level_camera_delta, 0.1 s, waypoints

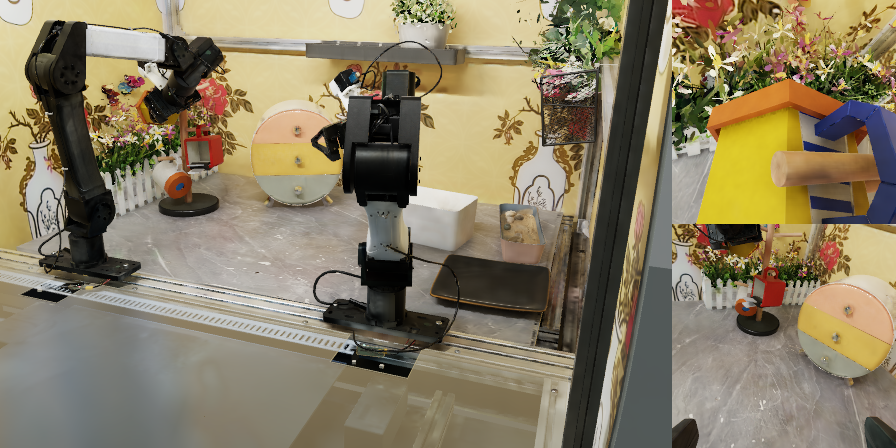R -1 256 1207, -64 19 75, 72 -20 66, 94. L -398 260 1488, -47 52 72, 65 -35 67, 68. Camera 528, 0 34 94, 100 0 0

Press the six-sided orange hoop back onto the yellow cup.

R500499499499500501499 L501501501499501501489
